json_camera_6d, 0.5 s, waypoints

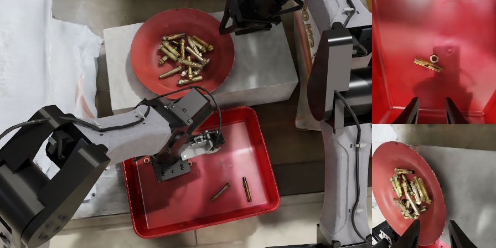R 95 -197 855, -50 32 81, 84 -7 54, 38. L -35 85 877, 3 34 94, 31 89 -33, 34. Camera 907, -1 -34 -94
{"right": {"position": [0.095, -0.197, 0.855], "rotation": [-0.229, -0.945, 0.233, 0.837, -0.069, 0.543], "gripper": 0.038}, "left": {"position": [-0.035, 0.085, 0.877], "rotation": [0.949, -0.303, 0.083, 0.313, 0.889, -0.333], "gripper": 0.034}}

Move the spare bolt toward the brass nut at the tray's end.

{"right": {"position": [0.094, -0.197, 0.855], "rotation": [-0.229, -0.945, 0.233, 0.837, -0.068, 0.544], "gripper": 0.039}, "left": {"position": [0.065, 0.132, 0.868], "rotation": [0.761, -0.608, 0.226, 0.649, 0.712, -0.269], "gripper": 0.043}}
